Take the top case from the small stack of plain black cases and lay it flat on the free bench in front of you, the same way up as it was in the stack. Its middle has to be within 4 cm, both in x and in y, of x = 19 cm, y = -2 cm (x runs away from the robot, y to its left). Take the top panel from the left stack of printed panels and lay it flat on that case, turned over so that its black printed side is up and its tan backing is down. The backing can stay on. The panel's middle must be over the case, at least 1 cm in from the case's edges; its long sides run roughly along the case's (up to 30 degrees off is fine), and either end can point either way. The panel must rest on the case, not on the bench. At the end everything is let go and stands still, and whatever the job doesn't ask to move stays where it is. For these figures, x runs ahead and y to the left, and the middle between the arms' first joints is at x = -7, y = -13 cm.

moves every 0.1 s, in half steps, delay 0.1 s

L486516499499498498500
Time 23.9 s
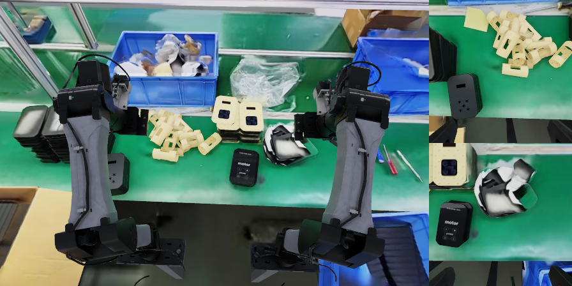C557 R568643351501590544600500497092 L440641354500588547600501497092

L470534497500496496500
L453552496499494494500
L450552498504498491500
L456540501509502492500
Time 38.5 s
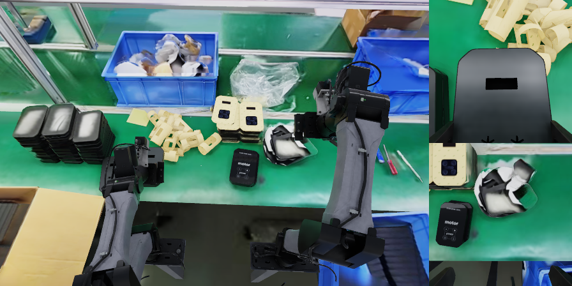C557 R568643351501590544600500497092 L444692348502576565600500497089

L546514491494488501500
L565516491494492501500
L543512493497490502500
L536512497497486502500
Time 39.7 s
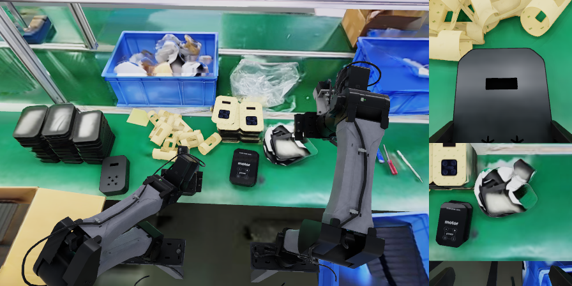C557 R568643351501590544600500497092 L474703344505581559600501492089

L508518521511490498500
L502520520510492501500
L500518516508492502500
L500514516508494502500
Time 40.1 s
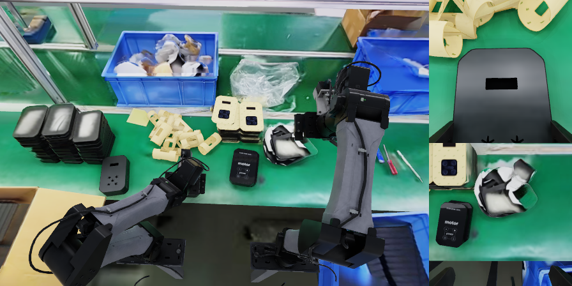C557 R568643351501590544600500497092 L475708345504580560600500494089

L499510514507494503500
L497512514507494503500
L496514512505496504500
L495514510505496504500
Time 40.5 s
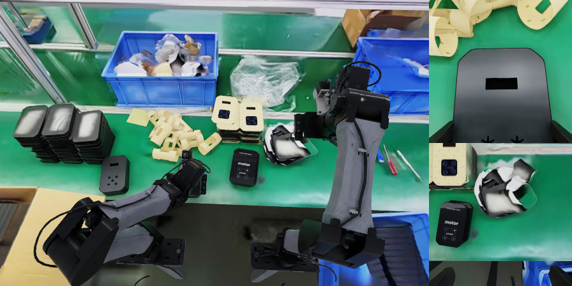C557 R568643351501590544600500497092 L476710346504579561600499494089

L495508510505496504500
L495506510505496504500
L494504509503496505500
L492504507501496506500
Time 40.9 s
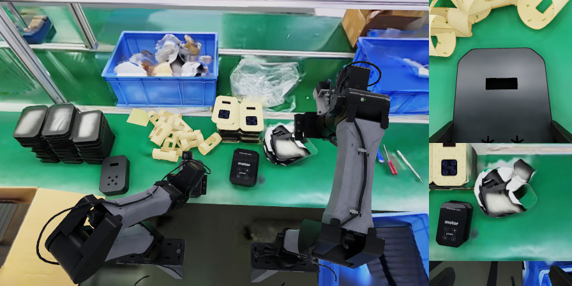C557 R568643351501590544600500497092 L477711346505578562600498494089

L492504507501496506500
L492504507501496506500
L492504507501496506500
L492504507500496504500
L492504507500496504500
L494504506
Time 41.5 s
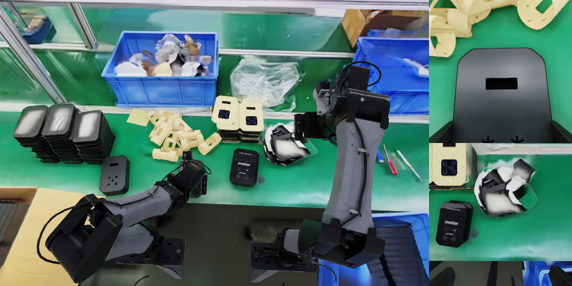C557 R568643351501590544600500497092 L477711346504578562600499494089

L494504506
R484504508502498492490 L492504507500496504514
R464510515505494485490 L492504507
R443516525508492474494 L494488506
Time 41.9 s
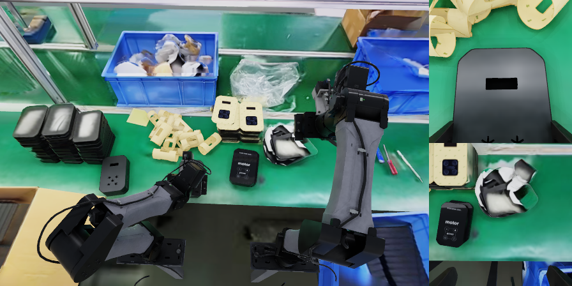C557 R566644351501590544600500499085 L477711346504578562600499494090

R436516529513494467500 L491470505
R457506529516500469500 L494464506
R463504532520504467500 L488448507
R462502537522506463500 L481444504
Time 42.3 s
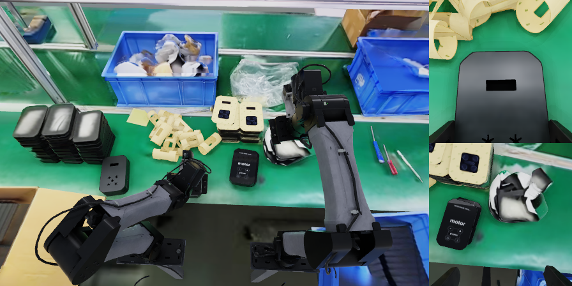C557 R553648355507589545599487510082 L477709347505578563600498495091

R461502533520504464500 L478448502499498505500
R459502536522504466500 L467440499497498507500
R464510541519506465500 L457432495494500509500
R458516542516504465500 L456424494492502510500
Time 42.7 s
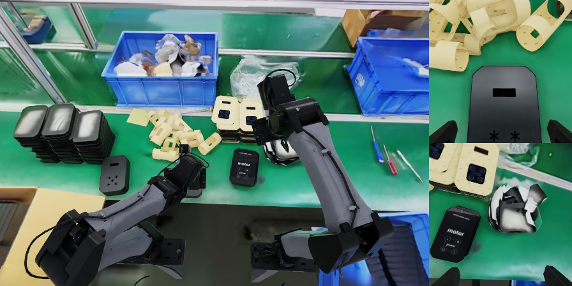C557 R543649358518583553595471514082 L475700348504575565600497497091

R455518541515502463500 L454422493489504509500
R457514540518502464500 L448430492485506509500
R456512539519502463500 L443436490482508509500
R475506529516504472500 L461458486484510508500
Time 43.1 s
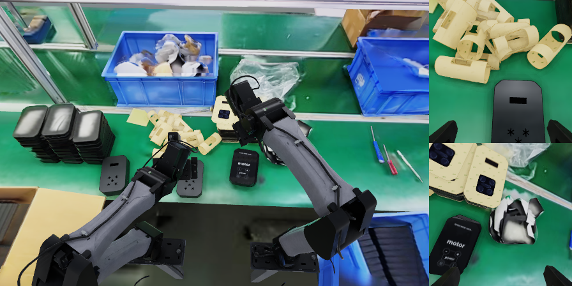C557 R533652363527577558588456517082 L468687351502575566600497501091

R474506530516504472500 L463460485484512508500
R469504530517502471500 L457456486483512506500
R451508534519498465500 L443440495481510504500
R464502529517500474500 L462452495486510504500
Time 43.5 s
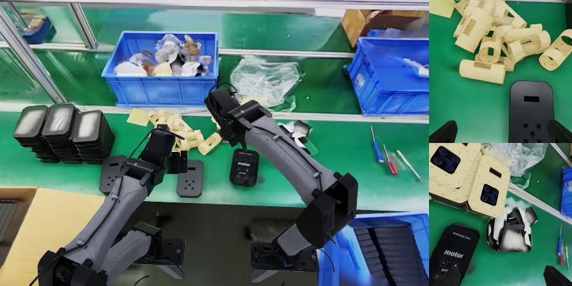C557 R526656367535570562581444518082 L460679351499578563600499502091

R465494531519502474500 L469462491483514503500
R461486533521500473500 L465466488478516502500
R446490538523496468500 L448450494479512501500
R461492528519498474500 L466458495484512500500
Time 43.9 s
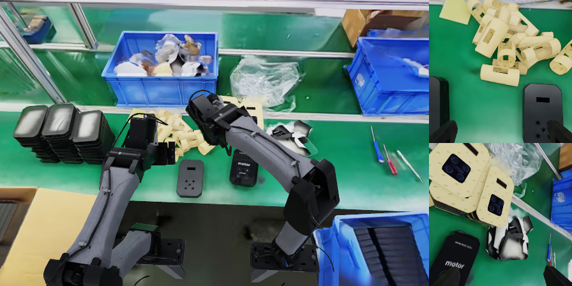C557 R518659370541563566572434519082 L451671353498581559600501503091

R464492529518498473500 L473462490483516499500
R459488532519498470500 L469462491480516498500
R443490537520494464500 L451448497480512498500
R457494526517494471500 L470460493485512498500
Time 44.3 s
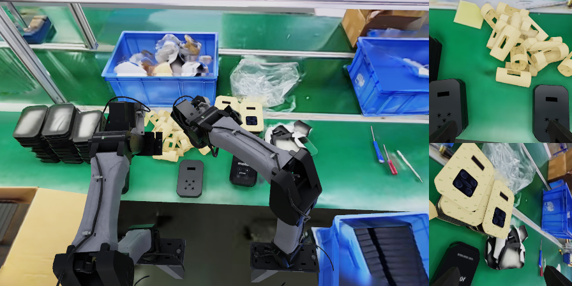C557 R510660374545555570564425518082 L443663355497583555600502502091

R459494525516494469500 L475462489484514496500
R454488528517494466500 L470462485481514495500
R441496533518492461500 L456450494481510495500
R431508537517490455500 L458452493484510496500
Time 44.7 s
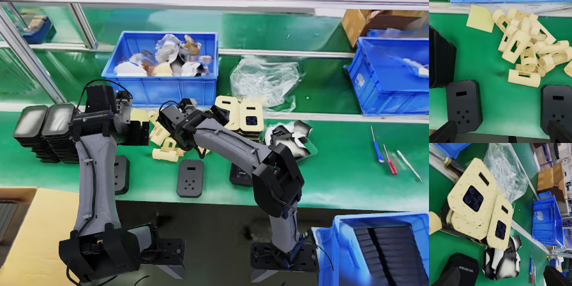C557 R502662378547546575555418517082 L435654357497585552600503502091

R432510539519488451500 L469460488482512494500
R446500535519490458500 L485478483483512491500
R451508539521490457500 L500492481486512492500
R453512542523490456500 L513504478488512491500
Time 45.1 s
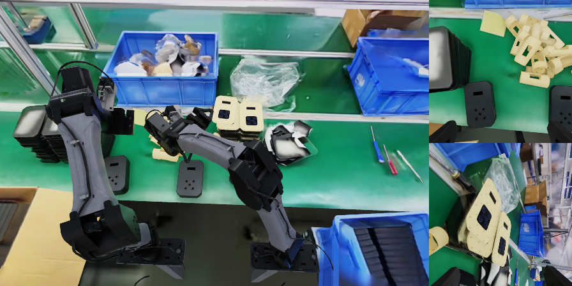C557 R492667383548534581538409516082 L427647359496587549600504501091

R464520533519494458500 L515504482490510492500
R470532532516494460500 L512500486493508492500
R475528529516496465500 L510500489493506492500
R482522527516496469500 L508498490496506493500
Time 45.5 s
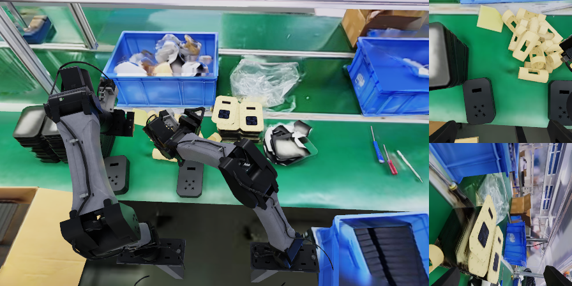C557 R486672389547521586521403513082 L428648358498588547600503499091

R483516526515500475500 L508498490496504493500
R491508520512502481500 L508498490496504493500
R495504515512504486500 L508498490496504493500
R502508511509504488500 L508498490496504493500
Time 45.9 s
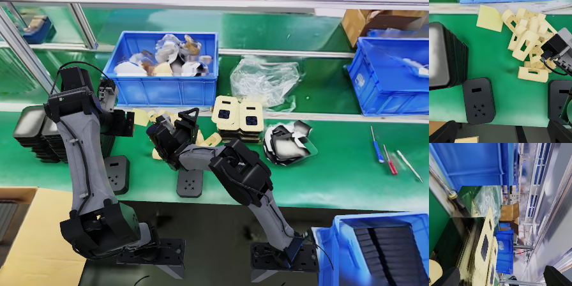C557 R482676392544512589508401509082 L428648358498588547600503499091

R505516509506504487500 L508498490496504493500
R507522508503504486500 L508498490496504493500
R510524508504504488500 L506500491496504493500
R510526508503504489500 L504500495495504496500
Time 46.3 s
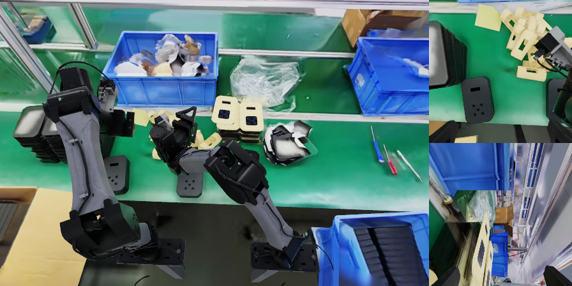C557 R481676394543506590504400505082 L428647357499589546600502498092

R511524507502504492500 L503502498
R511518503500504493500
R512516500500504496500
R512518500500504496500
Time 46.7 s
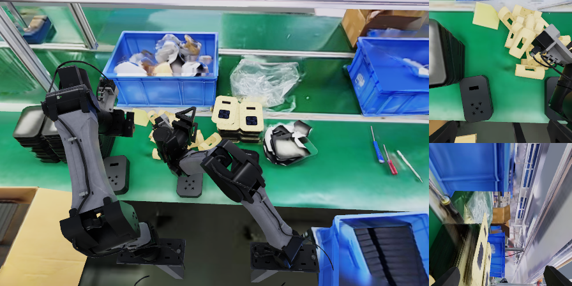C557 R481677395543504590501400503082 L428647357501589545600500497092

R512522500497504495500
R512522500497504495500
R512524500497504495500
R512524500497504495500
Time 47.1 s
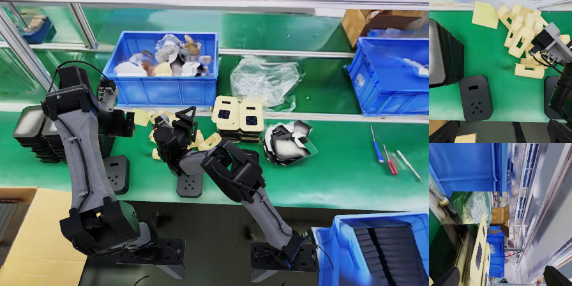C557 R481676395543503590501400503082 L429647356501589545600500497092

R512524500497504495500
R512524500497504495500
R512524500497504495500
R510522501498504497500
R509520499
R509518499
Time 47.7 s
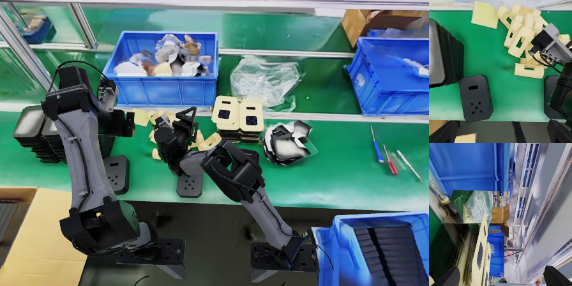C557 R481677395543503590501400503082 L429647356501589545600500497092

R509518499
R509518499
R509518499
R507516500498504497500
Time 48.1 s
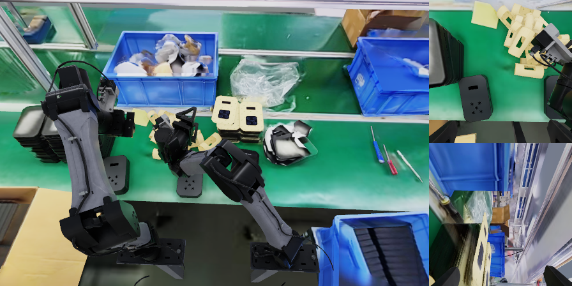C557 R481678395544503590501400503082 L429647356501589545600500497092

R505508501
hold
R502496499
R502496499
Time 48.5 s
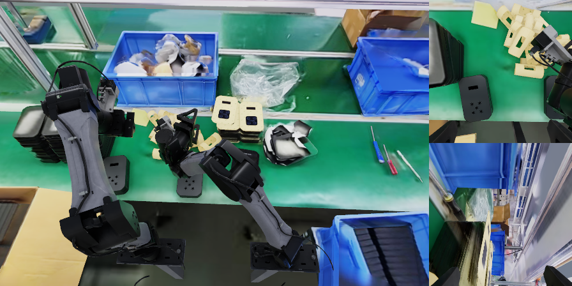C557 R482680395545503589499400504082 L429647356501589545600500497092

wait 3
R506502506
R510508513
R518518526
R523530535
R523534542499496498500
R520532544500492500500
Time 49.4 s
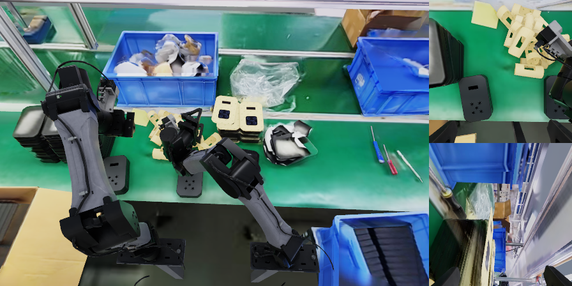C557 R487683398548503588499400504082 L429647356501589545600500497092

R505518532501490502500
R506508525502488503479
R507502519502488503479
R504500514502490503489
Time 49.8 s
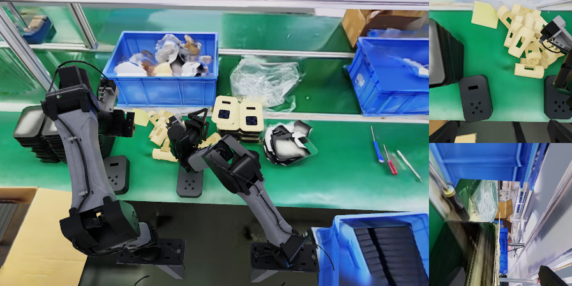C557 R491687403548504588498400505067 L429647356501589545600500497092

R508494514502492503500
R507490512502492503500
R506490510502492503500
R506484510503492505500
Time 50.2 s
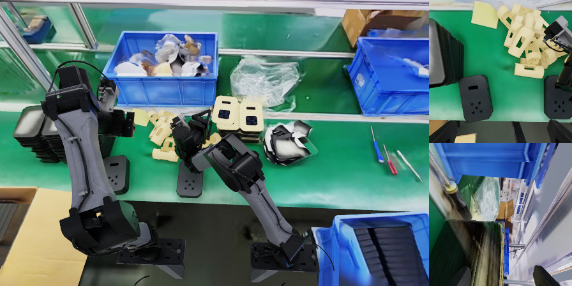C557 R495689404548504588497400506062 L429647356501589545600500497092

R504478511506492506500
R503474510506492506500
R505470509507492508500
R502470508506492506500
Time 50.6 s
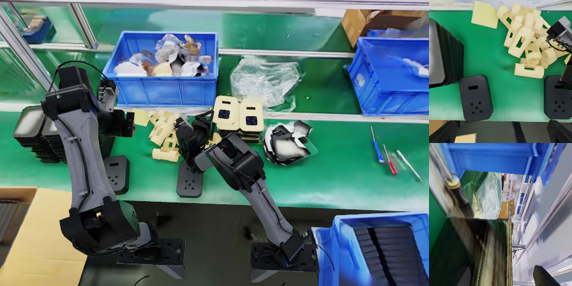C557 R497691405548505588497400507062 L429647356501589545600500497092

R498468508506492506500
R495464508506494506500
R492462507506494506500
R492462507506494506500
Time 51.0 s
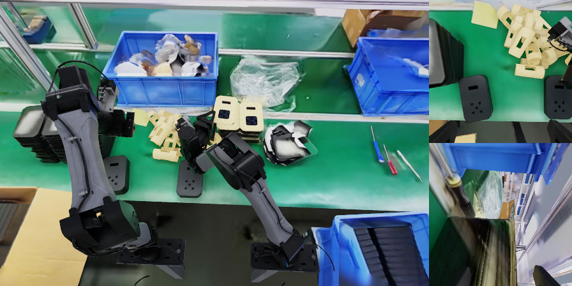C557 R498691405547505588497400507062 L429647356501589545600500497092

R492462507506494506500
R492464507506494506500
R492464507506494506500
R493464504506494506500
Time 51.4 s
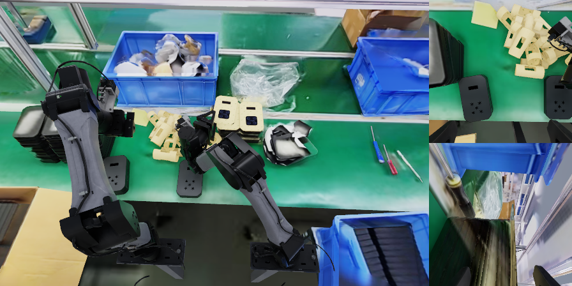C557 R498691405547505588497400507062 L429647356501589545600500497092

R493464504506494506500
R493464504506494506500
R493464504506496506500
R493464504506496506500
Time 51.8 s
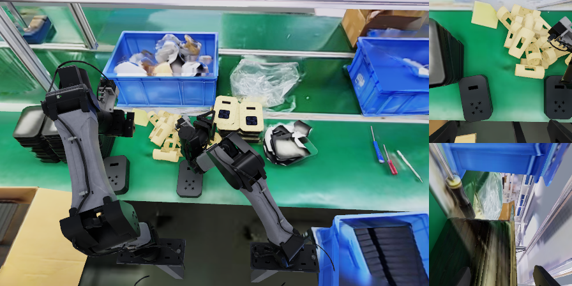C557 R498691405546505588497400507062 L429647356501589545600500497092

R493464504506496506500
R493464504506496506500
R493464504506496506500
R493464504506496506500
R495468503506496506500
R497478502
R498492501
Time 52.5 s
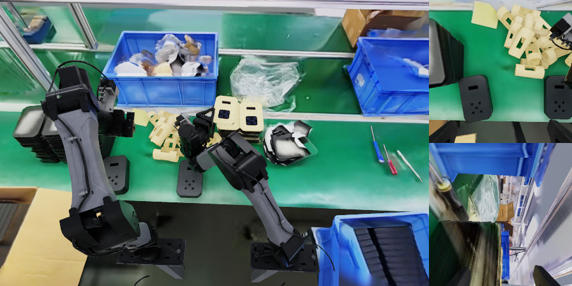C557 R498687406545504589499400505062 L429647356501589545600500497092

hold
hold
hold
R500502500500500500460
R500502500500500500460
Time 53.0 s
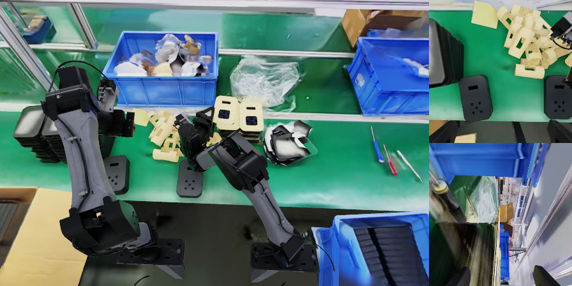C557 R497687406545504589500400504052 L429647356501589545600500497092

R500502500500500500460
R500502500500500500477
R500502500500500500490
hold
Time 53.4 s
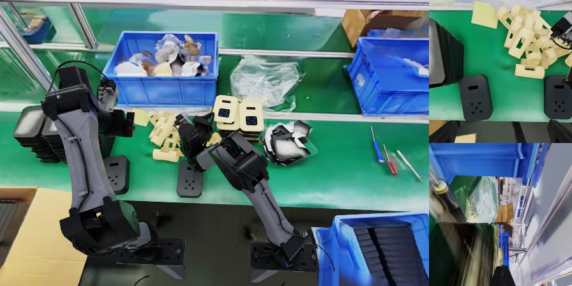C557 R497687406545504589500400504001 L429647356501589545600500497092

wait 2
R498492497
R496482493
R493466488
R491450482
R490450480
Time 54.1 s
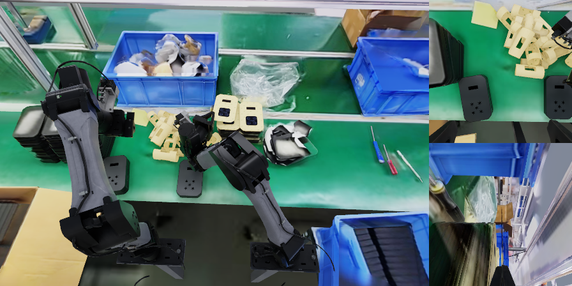C557 R498684405545503589500400503001 L429647356501589545600500497092

R491458482
R490482483495500496500
R489500486493500492500
R490508487493502492500
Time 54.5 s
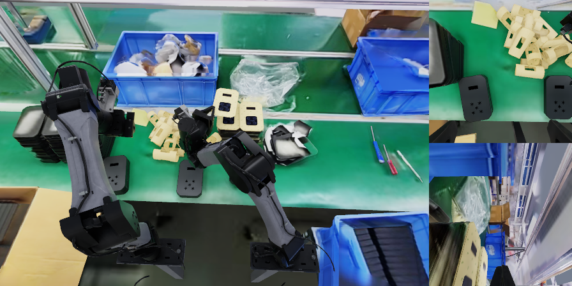C557 R498677405544502590502400501001 L429647356501589545600500497092

R490508487494502494500
R490508487494502494500
R490508487494502494500
R491506489494502494500
R493506488494502494500
R493506488495502496500
R493506488495502496500
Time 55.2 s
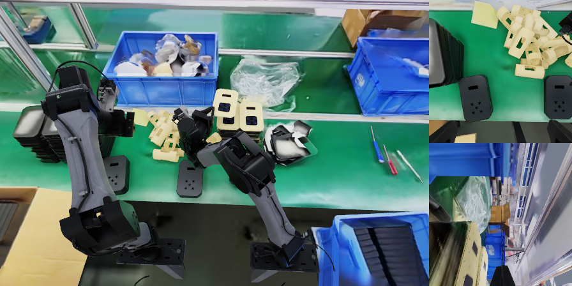C557 R497677405544503590501400502001 L429647356501589545600500497092

R493506488495502496500
R493506488495502496500
R493504488495502496500
R493504488495502496500
R494502490
R495502491
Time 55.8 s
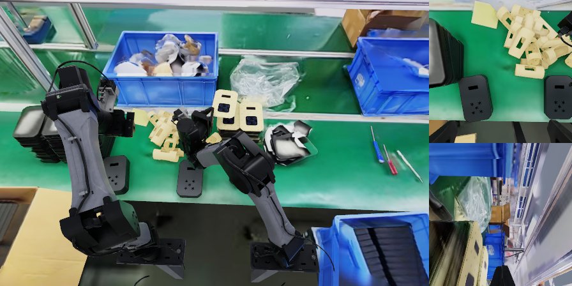C557 R497678404544503590500400504001 L429647356501589545600500497092

R498500492
R498500492
R498500492
R498498492
R498500492
R496498493
